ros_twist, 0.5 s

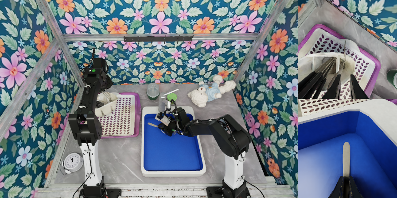R 368 1 21, 32 72 -62, 91 -41 -1, 9. L 543 330 199, 50 13 -86, 51 -84 17, 16. Camera -109 70 892, 63 0 -78, -1 -100 -1

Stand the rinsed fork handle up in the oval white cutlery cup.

right_twist: {linear: {x: -0.074, y: 0.007, z: 0.069}, angular: {x: -0.05, y: -0.06, z: 0.04}}
right_gripper: {position: 0.000}
left_twist: {linear: {x: -0.006, y: 0.000, z: 0.012}, angular: {x: 0.00, y: 0.00, z: 0.00}}
left_gripper: {position: 0.017}
